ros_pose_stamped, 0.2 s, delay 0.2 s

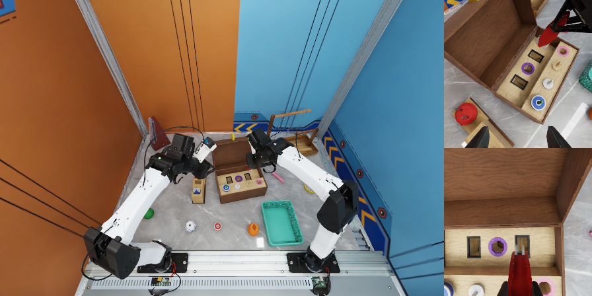R 373 -80 187, 43 14 -89, 19 -98 -7, 19. L 304 117 262, 44 -55 -71, -73 -68 8, 51. Camera -127 59 879, 65 1 -76, 0 -100 -1
right_pose: {position: {x: 0.3726, y: -0.0799, z: 0.1871}, orientation: {x: -0.969, y: -0.085, z: -0.226, w: 0.055}}
right_gripper: {position: 0.0189}
left_pose: {position: {x: 0.3039, y: 0.1175, z: 0.2624}, orientation: {x: 0.855, y: -0.353, z: 0.333, w: 0.183}}
left_gripper: {position: 0.0505}

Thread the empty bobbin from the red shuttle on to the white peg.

right_pose: {position: {x: 0.2778, y: -0.1090, z: 0.2258}, orientation: {x: -0.954, y: 0.030, z: -0.064, w: 0.292}}
right_gripper: {position: 0.0000}
left_pose: {position: {x: 0.2345, y: 0.0117, z: 0.2216}, orientation: {x: 0.755, y: -0.528, z: 0.206, w: 0.331}}
left_gripper: {position: 0.0498}
